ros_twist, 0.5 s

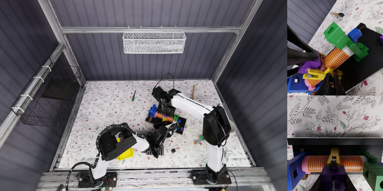R 355 -93 101, 25 -12 -96, -42 -91 0, 34. L 301 -90 70, 82 -46 -34, -56 -50 -66, 9. Camera -123 62 872, 63 -1 -78, -2 -100 0

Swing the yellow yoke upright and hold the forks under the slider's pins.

right_twist: {linear: {x: -0.007, y: 0.001, z: -0.020}, angular: {x: 0.00, y: 0.02, z: 0.00}}
right_gripper: {position: 0.000}
left_twist: {linear: {x: 0.000, y: 0.000, z: 0.000}, angular: {x: 0.00, y: 0.00, z: 0.00}}
left_gripper: {position: 0.006}
